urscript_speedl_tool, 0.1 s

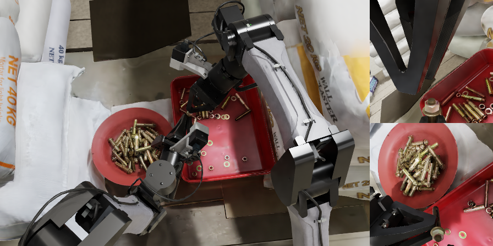R 11 653 367, -54 83 -11, 45 40 79, 28. L -9 700 349, 28 0 96, 83 51 -24, 9. Camera 934, -1 90 44, 100 2 0

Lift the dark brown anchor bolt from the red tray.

speedl(in_tool([0.001, -0.010, -0.067, 0.00, 0.00, 0.00]), a=5) # right
rq_move(177) # right
speedl(in_tool([-0.033, -0.019, 0.001, -0.25, -0.37, 0.01]), a=5) # left
rq_move(255) # left
